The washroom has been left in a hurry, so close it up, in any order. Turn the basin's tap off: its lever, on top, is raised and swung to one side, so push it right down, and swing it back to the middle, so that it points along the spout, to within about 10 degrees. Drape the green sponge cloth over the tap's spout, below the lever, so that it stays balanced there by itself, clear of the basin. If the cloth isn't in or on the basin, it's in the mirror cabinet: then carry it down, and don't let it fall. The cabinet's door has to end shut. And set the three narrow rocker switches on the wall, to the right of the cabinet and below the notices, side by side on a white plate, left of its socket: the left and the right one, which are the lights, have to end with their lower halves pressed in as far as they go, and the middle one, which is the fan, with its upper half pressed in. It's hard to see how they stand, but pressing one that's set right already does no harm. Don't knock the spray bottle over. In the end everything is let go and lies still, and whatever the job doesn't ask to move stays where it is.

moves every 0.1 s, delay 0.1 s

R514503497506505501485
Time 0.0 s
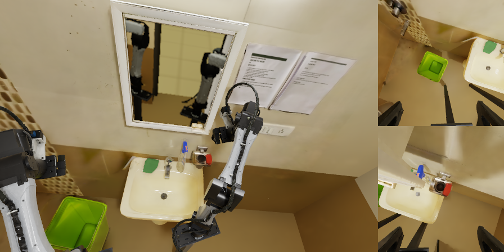C549 R566670386482588545594501535093 L404668333485586548596500528093

R529506494511509503485
R528503494512509503492
R529494498518508502485
R529492502522507502486
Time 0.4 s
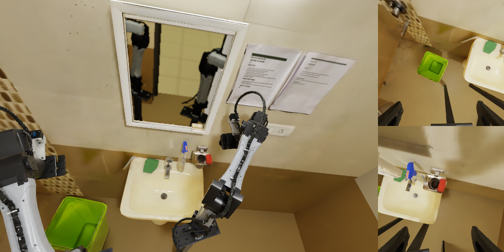C549 R574675382485586549597503524075 L404668333485586548596500528093

R523494502519505502493
R528494506521505502487
R530493511523503501487
R528494509521502501493
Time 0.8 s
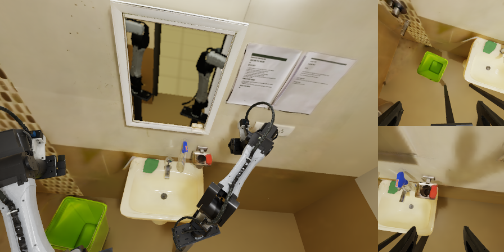C549 R584678381488578562599503514055 L404668333485586548596500528093

R532493513521502499488
R532492517523500498488
R534494517522500498493
R537497519522500498489
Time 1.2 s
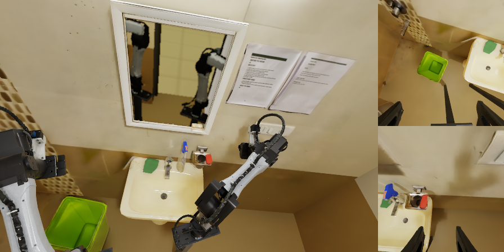C549 R595681382492567574600504508040 L404668333485586548596500528093

R538498522522498498490
R540500524522498499495
R529496519517498499500
R529494518518498498489
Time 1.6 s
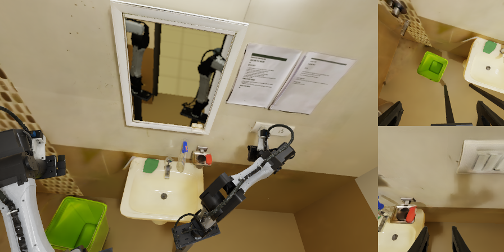C549 R607685387494555584600503505030 L404668333485586548596500528093

R530494518519498498489
R538499519520499499494
R529500515516499500500
R530498516516499499490
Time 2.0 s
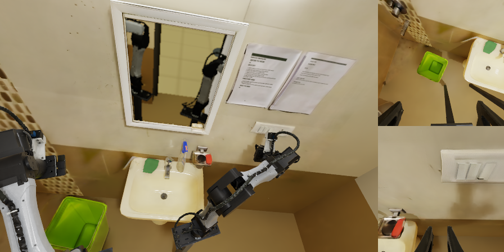C549 R618688392495543590600502504020 L404668333485586548596500528093

R531494516518499498490
R537496517519500498495
R530499512516500499500
R525496511514499498489
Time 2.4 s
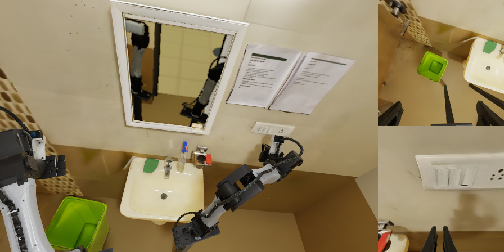C549 R628691396497531595600502502010 L404668333485586548596500528093

R520491509513499497489
R519491509513499497500
R518493507511499498500
R516494505509499498500
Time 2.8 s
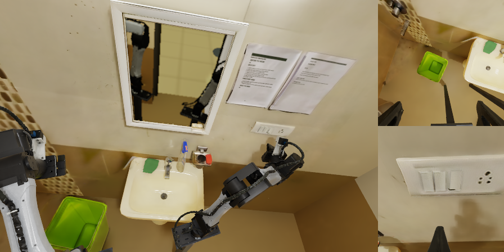C549 R634692399498521598600502501000 L404668333485586548596500528093

R513493504508499498500
R512491504507499497500
R511490504507499497500
R512491504507499497500
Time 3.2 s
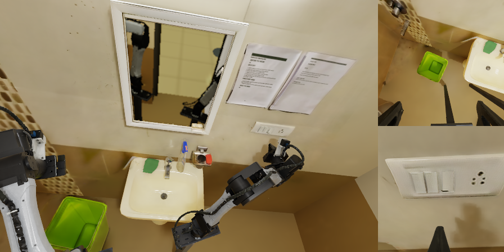C549 R638694401499516599600502501000 L404668333485586548596500528093

R512491503507499497500
R510490502506499497500
R507489501504499497500
R505488501504499497500
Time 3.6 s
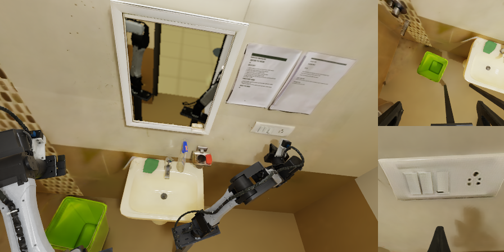C549 R640694402499513599600502501000 L404668333485586548596500528093

R505489500503499497500
R504491500503499498500
R504492500502499498500
R503494500
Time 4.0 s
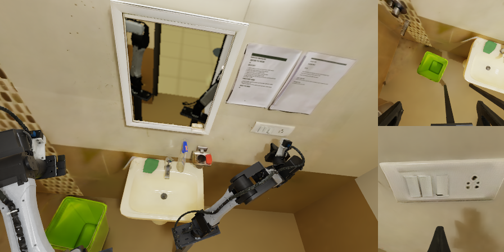C549 R640693402499511599600501501000 L404668333485586548596500528093

R502497500
hold
hold
hold
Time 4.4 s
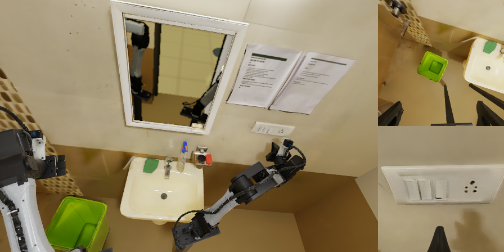C549 R641691402498510599600500502000 L404668333485586548596500528093

hold
hold
R501499513
R501498525
R501499524
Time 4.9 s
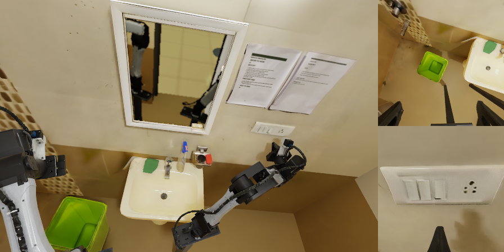C549 R642691403498510600600499502000 L404668333485586548596500528093

R498502527
R499503526
R501503520
R500504518499502502500
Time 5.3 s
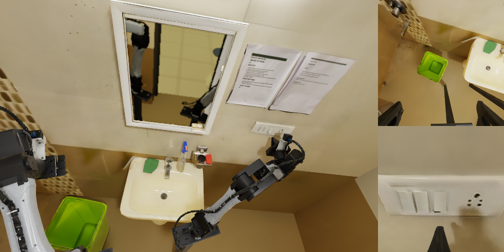C549 R642689410497509600600498504000 L404668333485586548596500528093

R499506515498502503500
R500506516498502502500
R499505517498502502500
R499505513498501502500
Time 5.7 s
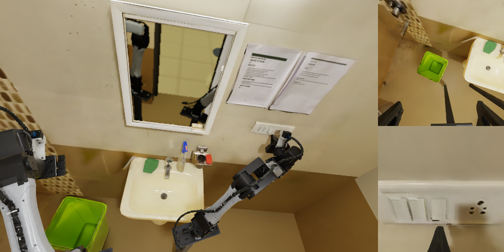C549 R642689414497508600600498503000 L404668333485586548596500528093

R499505512498501502500
R499506511498502503500
R498506511498502503500
R497506513498501503500
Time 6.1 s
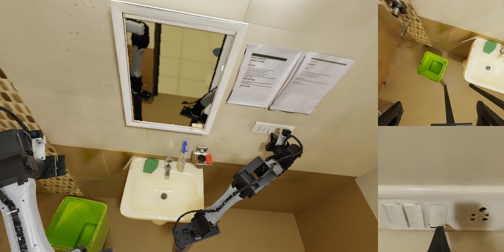C549 R643689417497508600600498503000 L404668333485586548596500528093

R498506514
R499506512
R498506509498502502500
R498506506498502502500
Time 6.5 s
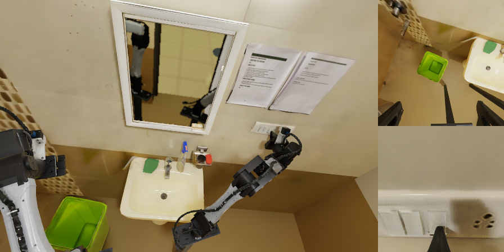C549 R643689419497508600600498503000 L404668333485586548596500528093

R498506505498502502500
R497506505
R497506505498501502500
R498506505
R498506505
R498506505
R498505505
R498505504
R498505504
R498505504
R498506504
R495504495
R493502488
R492502486
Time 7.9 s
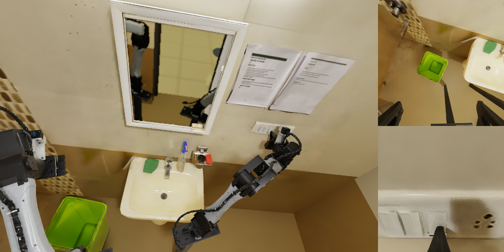C549 R643690419498509600600499503000 L404668333485586548596500528093

R480486487
R471466489502500497500
R474461491504499495500
R482466494504499495500
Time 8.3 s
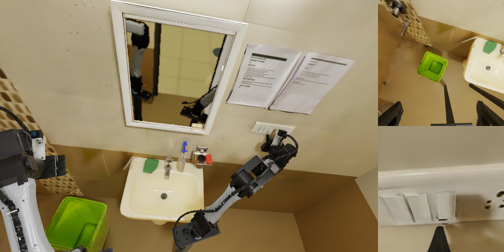C549 R638693417499513599600504501000 L404668333485586548596500528093

R493480494503499496500
R498491493
R498492493
R497492493
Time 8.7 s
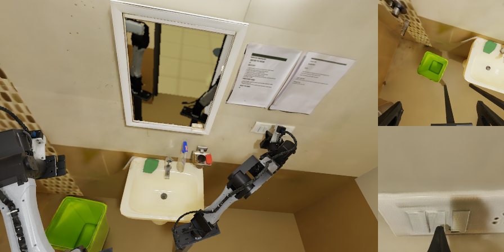C549 R635688418499511599600501501000 L404668333485586548596500528093

R497491493
R498489495
R499489496502499497500
R500492497
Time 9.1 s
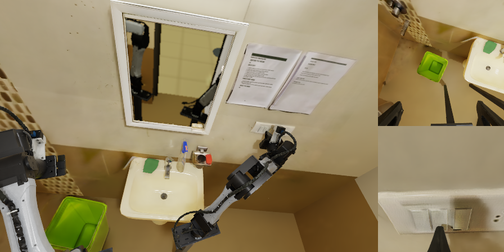C549 R634687417499511599600501501000 L404668333485586548596500528093

R501496498
hold
hold
hold
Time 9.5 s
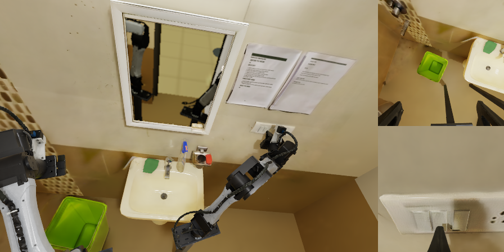C549 R634686416498511599600500502000 L404668333485586548596500528093

R500499505
R501499508
R501499510
R502500513
R502502514
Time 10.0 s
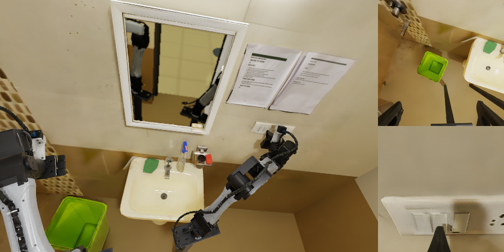C549 R635685416498510600600499502000 L404668333485586548596500528093

R502506516
R502510516
R503514513498501503500
R504516511498502504500
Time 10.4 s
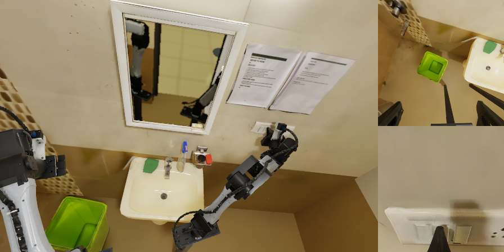C549 R634682419497508600600497504000 L404668333485586548596500528093

R504516509498502504500
R504515509498502503500
R503515509498502503500
R503515509497501504500
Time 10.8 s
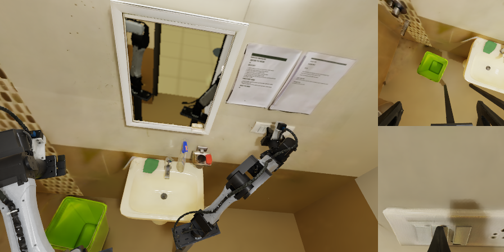C549 R634682419497508600600496503000 L404668333485586548596500528093

R503513507498501503500
R503507504498501502500
R502507504498501502500
R502507504
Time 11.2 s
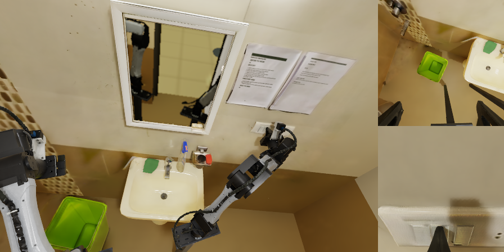C549 R634684420497509600600498503000 L404668333485586548596500528093

R502507504
R502507504
R503507504
R503507504
R502507504
R502507504
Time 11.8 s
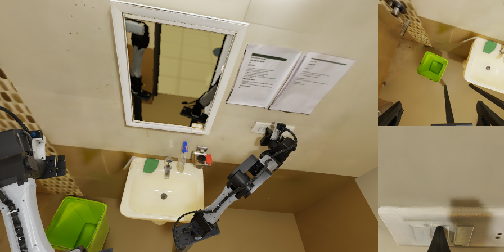C549 R634684420496509600600498504000 L404668333485586548596500528093

R503507504
R500509495499502502500
R498510487
R498511485
R494510486
R491501490
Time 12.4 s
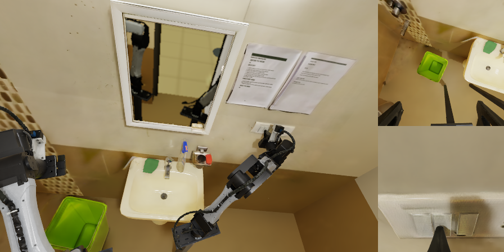C549 R633689419497511599600501503000 L404668333485586548596500528093

R490497491
R490494492502500497500
R490490492502500496500
R489488493503500496500
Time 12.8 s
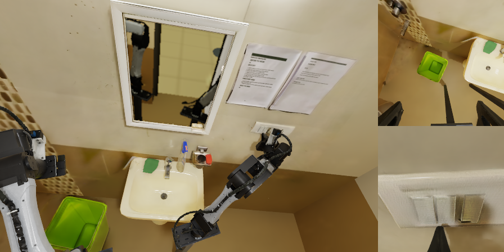C549 R632694418498513599600503502000 L404668333485586548596500528093

R488488494503500496500
R488488495503500496500
R490487495503499496500
R492485494503499496500
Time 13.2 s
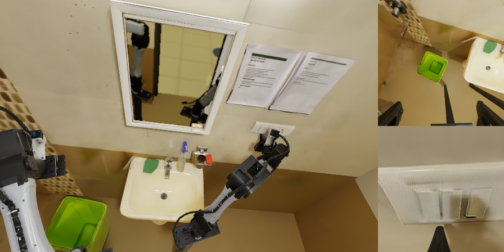C549 R630695417498512599600503502000 L404668333485586548596500528093

R493484494503500497500
R493485494502500497500
R493485494502499497500
R493485494502499497500
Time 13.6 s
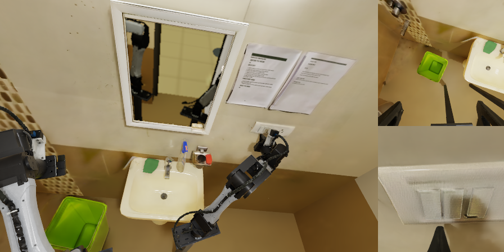C549 R630695417499512599600502501000 L404668333485586548596500528093

R495487495502499497500
R497493497
hold
R500503499
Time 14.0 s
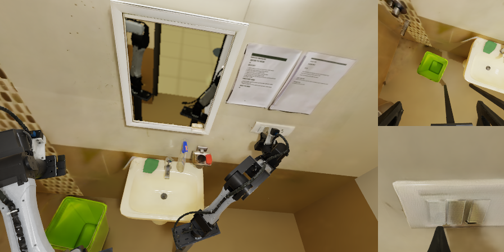C549 R629691416499510600600499501000 L404668333485586548596500528093

R500503499
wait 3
R500501504
R500501508
R501501510
R501501512
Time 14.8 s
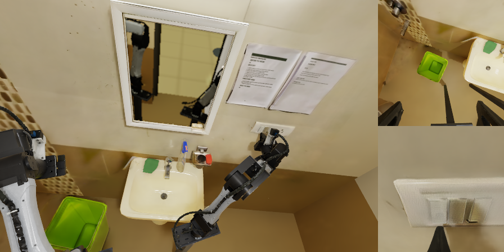C549 R628691416498510599600499502000 L404668333485586548596500528093

R503501514
R504502515
R506505514
R506507511
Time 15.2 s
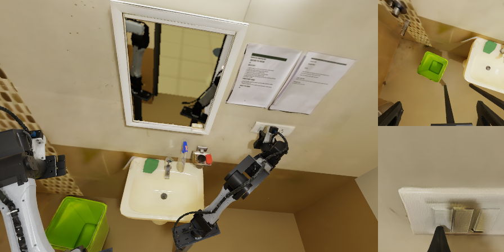C549 R627689419497509600600498504000 L404668333485586548596500528093

R507508508498502502500
R507508506498502502500
R507508506498502502500
R506508506498502502500
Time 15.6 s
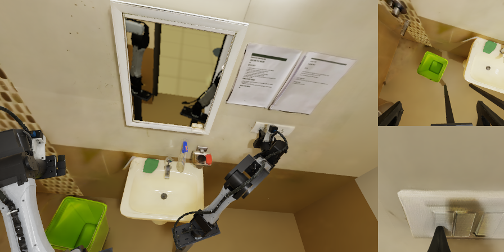C549 R627689420496509600600498504000 L404668333485586548596500528093

R505508505498502502500
R505508505499502502500
R505508505499502502500
R505508505499502502500
R505508505499502502500
R505508505499502502500
R505508505499502502500
R505508505499502502500
R505508505499502502500
R505508505499502502500
R505508500499502502500
R505508496499502502500
R504508493499502502500
R504509491499502502500
R503509489499502502500
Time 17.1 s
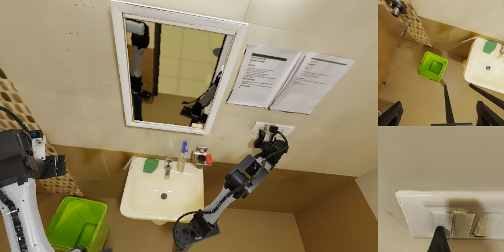C549 R627689420496509600600498504000 L404668333485586548596500528093

R503506489
R504505490
R503505492
R503503493
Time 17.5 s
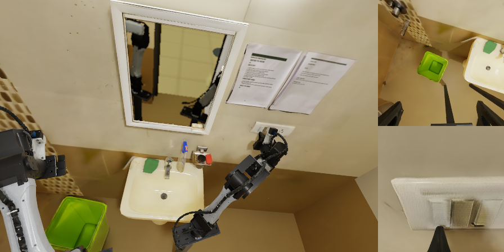C549 R628692418497511599600500503000 L404668333485586548596500528093

R503502493
R503501494
R503501494
R503502494
